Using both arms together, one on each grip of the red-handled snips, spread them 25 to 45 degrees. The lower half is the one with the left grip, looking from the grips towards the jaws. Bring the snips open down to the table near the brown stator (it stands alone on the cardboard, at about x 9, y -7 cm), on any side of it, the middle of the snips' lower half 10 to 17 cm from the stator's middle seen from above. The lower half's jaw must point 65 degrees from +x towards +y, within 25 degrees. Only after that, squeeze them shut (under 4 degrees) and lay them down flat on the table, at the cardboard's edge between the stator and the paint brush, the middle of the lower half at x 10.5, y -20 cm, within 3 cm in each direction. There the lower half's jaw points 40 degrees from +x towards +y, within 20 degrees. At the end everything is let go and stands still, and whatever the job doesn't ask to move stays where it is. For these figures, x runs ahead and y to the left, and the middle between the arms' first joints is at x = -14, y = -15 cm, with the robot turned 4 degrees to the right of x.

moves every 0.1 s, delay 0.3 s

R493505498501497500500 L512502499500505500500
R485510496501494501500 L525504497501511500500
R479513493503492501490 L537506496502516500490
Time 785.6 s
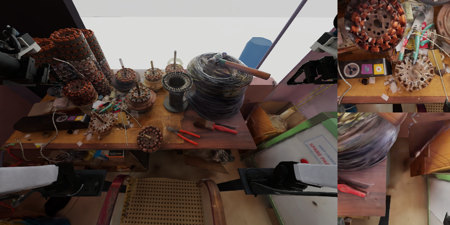C554 R615566328500590543600499502092 L395565328502590544600498499092

R473510491505490502490 L541503494504518500490
R474507491505490502495 L537500494505516500494
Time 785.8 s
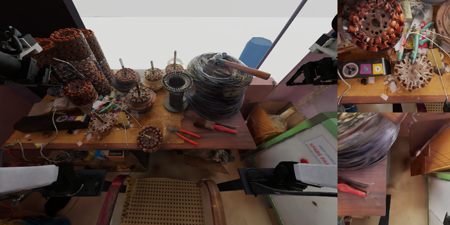C554 R615568328499591542600500503092 L398567328504591542600498495092

R473508492505490503493 L537500494504517499493
R472510493505489503493 L540502494504518499493
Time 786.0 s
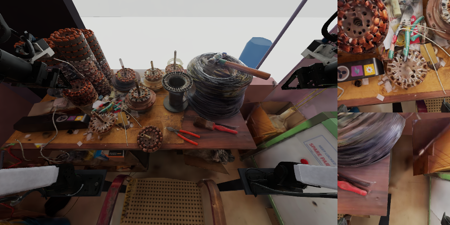C554 R611571327497590543600500508083 L404569327508591542599498485083

R474510493504490503500 L537503495504517499500
R474509493505490503493 L538503494504517498493
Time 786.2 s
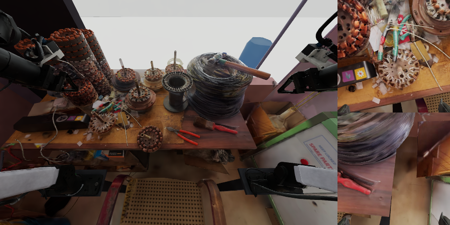C554 R607573326494590544599500513079 L410569327511590542597499476079

R472510493505490504493 L540504493504517498493
R474510492504491504500 L538503493503516498500
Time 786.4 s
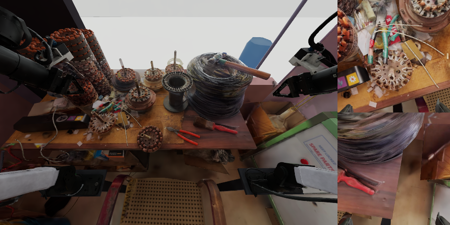C554 R603576325491589544598501519076 L417571326516590541594500466076

R474510492504491504493 L538504493503517498493
R473511492504491504493 L539505494503518498493
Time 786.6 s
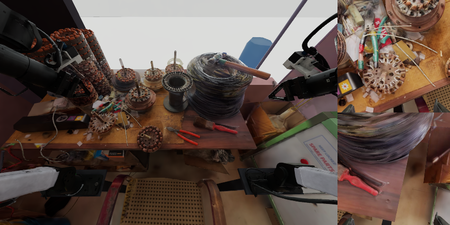C554 R600578324488588546597501524070 L423573325519589541590500457070

R474510492504491504500 L537505494503517498500
R474510492503491504493 L538507493502517498493
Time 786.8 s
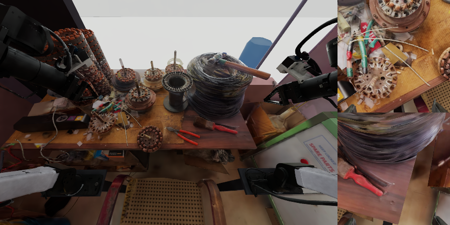C554 R596581323485588546596501529066 L429574325523589540586500449067

R473511492504491504493 L540509494502518498493
R475511492503492504500 L537510494501517498500
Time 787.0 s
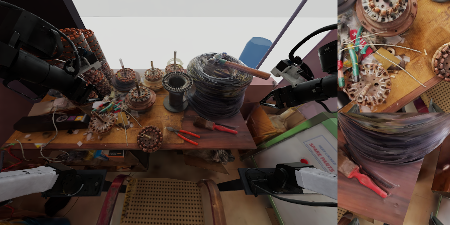C554 R592584322482587546594501534063 L435575324527588538580501440064

R475511491503492504493 L538512494500518499493
R474512492503492505493 L540512494500519499493
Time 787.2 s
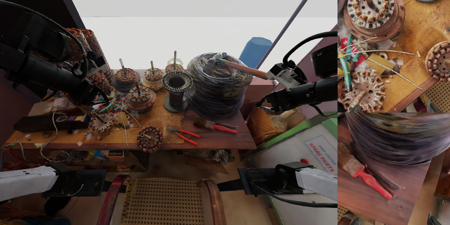C554 R588586321479586546592502539057 L442576323531587537574502433058

R476511493503492504500 L538511494500518499500
R476512492503492504493 L538513493501518498493
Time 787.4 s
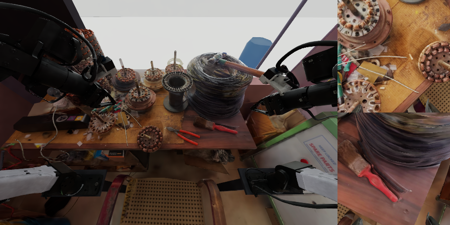C554 R585589320476585546590502544054 L447579322534587535568502427054

R475512492503491504493 L540513493501519498493
R477511492502492504500 L537513492500518499500
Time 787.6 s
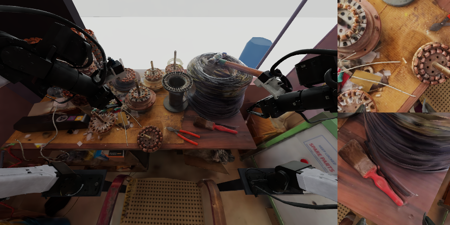C554 R581592319472584546588502548051 L454581322537588531560503420051

R477512492502492504494 L537515492500519499493
R475513492503491505494 L539516492501520498493
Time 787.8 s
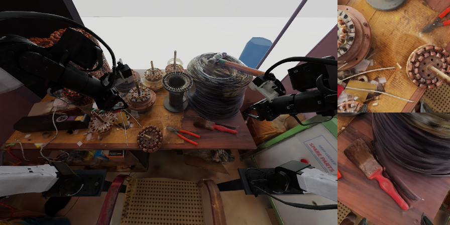C554 R577594318469583546585502553044 L460583321540587529553504415045

R477512491503492504500 L536515492501519498500
R477512491502492504493 L536517491500519499494
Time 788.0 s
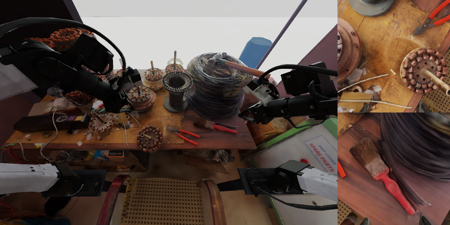C554 R574597318467583545582503557042 L465586321542587525545504411042

R475512492502491504493 L538518491500520499494
R478512493502492504500 L535516492500519498500
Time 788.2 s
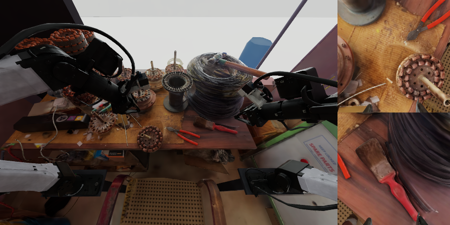C554 R570600317463582544579503561039 L471589320545587522535505407039

R477515492501492504500 L536516492501520498500
R476517492501491503500 L538515493501521497500
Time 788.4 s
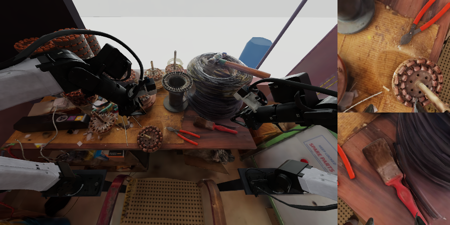C554 R566602316460580544576502565033 L477592319546587517527505404034

R477517491500491503500 L537513493501520497500
R477518491500491503500 L538513494502520496500
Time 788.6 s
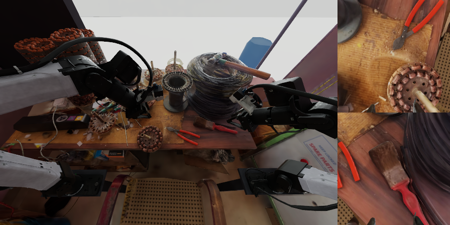C554 R563604315457579544573502568033 L481596318547587513518505402034

R476518492501490503500 L542508496503521494500
R478518491500491502500 L540505496503520494500
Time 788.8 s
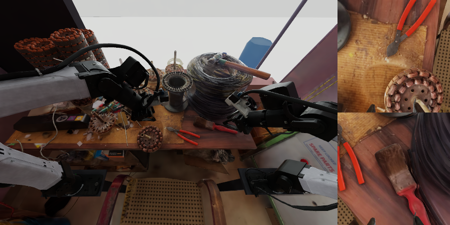C554 R559607315454578542570502572033 L486602316546589507507504400034

R478519491500490502500 L539509496502520495500
R476519492501489503500 L540512496503521494500
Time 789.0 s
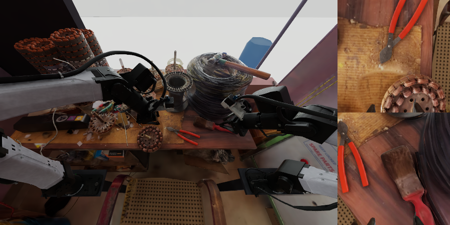C554 R556610314451577541567502575033 L491606316547588503498505400034

R479518491501489502500 L538511497503520494500
R481519490501489501500 L534513496502520494500
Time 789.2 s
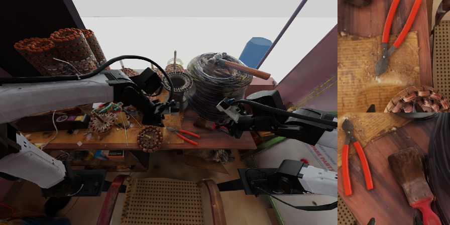C554 R552613314449576540564502577033 L495610315546589499489504401034

R481517492501490502500 L532510497502519494500
R483516493501490501500 L531508498502517494500
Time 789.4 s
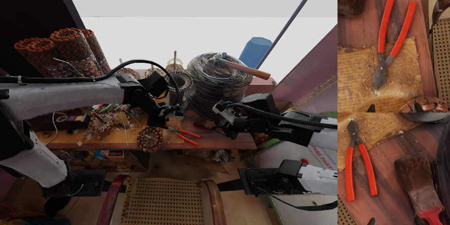C554 R549616313446575538560502580033 L500615314546589495479505402034

R486514492500491501500 L528505498502515494500
R489508493501493501500 L523499499502511494500
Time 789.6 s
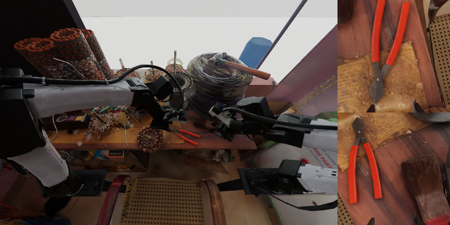C554 R546619313444574537556502583033 L503619314546589491471505405034

R490507494501494501500 L521497500501509493500
R491506495501494501500 L520496500501508493500
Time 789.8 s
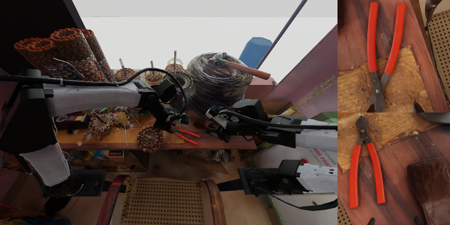C554 R544622312443574535554502584033 L506622313545589488464505407034

R492507495500494501500 L520498500501508494500
R492506494500494501500 L519498499500507495500
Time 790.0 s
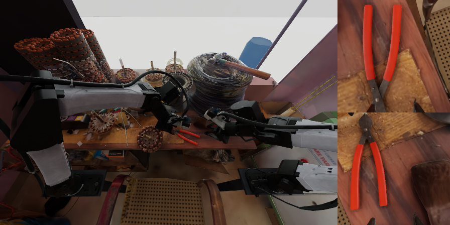C554 R543623312442574534552501585033 L507623313545588486460506409034

R492506494500494502500 L519497499500507495500
R492505494500495502500 L518497499500507495500
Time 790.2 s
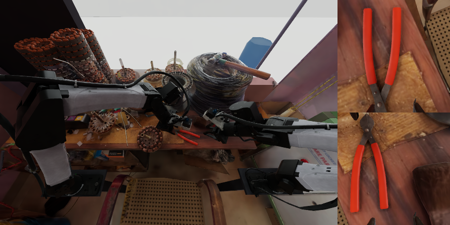C554 R543624312442574534551501586033 L508625313545588485457507410034

R493506494500495501500 L517497499500507495500
R493504495500495501500 L515496498500505495500
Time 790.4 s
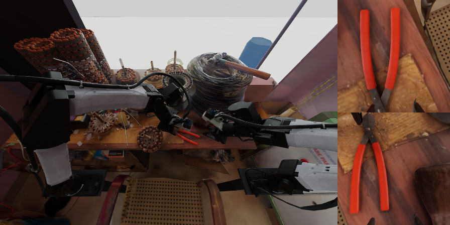C554 R542625312441573533549501587033 L510626313545588484454507411034

R494502495500496501500 L513494498500504495500
R495501495500496501500 L512492499500503495500
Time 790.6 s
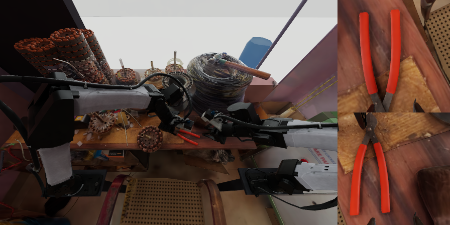C554 R541626312440573532549501587033 L510627313544588483453507412034

R495499495501496501500 L512492499499502496500
R496499495501497501500 L512492499499502496500
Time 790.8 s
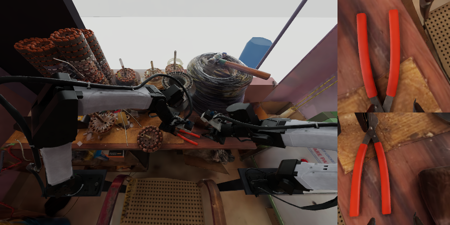C554 R541626312440574532548501588033 L511628313544588483451508413034

R496499495500497501500 L512492499499502496500
R497500496 L509493499499501496500
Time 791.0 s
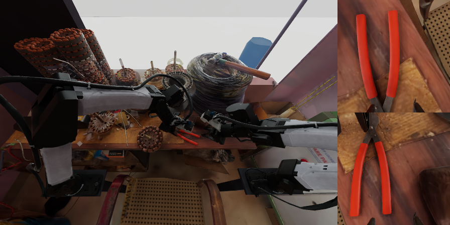C554 R541626312440574532548501588033 L511628313544588483451508413034

R498499498 L506496499
L503498500
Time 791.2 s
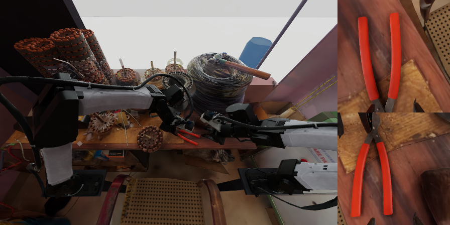C554 R540626311440573531547501588033 L512627313546587482450509414034

L502499501
hold
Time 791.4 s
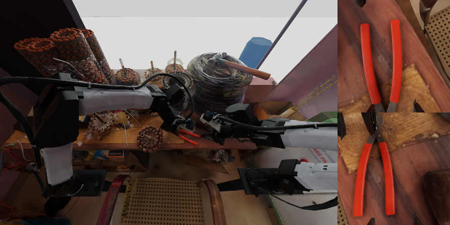C554 R540626311439573530546501589033 L513626312547586481450509414034

hold
hold
